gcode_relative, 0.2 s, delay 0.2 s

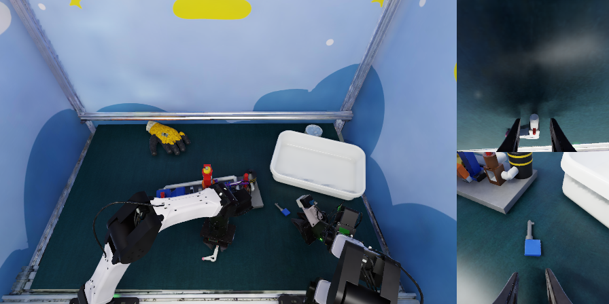R 269 -301 38, 66 49 -56, 59 -81 -2, 27. L 180 -24 20, -23 6 -97, -25 -97 0, 32. Camera -125 -58 883, 64 -1 -77, -1 -100 0

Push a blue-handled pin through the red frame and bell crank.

T1 G91 G1 X0.0 Y0.0 Z0.0 A0.0 B0.0 C0.0 S28.5
T2 G91 G1 X0.0 Y0.0 Z0.0 A0.0 B0.0 C0.0 S0.0
